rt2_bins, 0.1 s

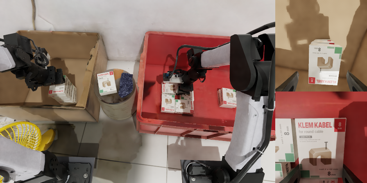R 397 -193 41, 3 25 -97, 100 -6 1, 65. L 342 373 178, 25 4 -97, 19 -98 1, 83. Camera 46 6 730, 43 1 -90, 3 -100 0

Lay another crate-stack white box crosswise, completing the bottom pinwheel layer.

0 128 128 128 128 128 128 106 128 128 128 128 128 128 22
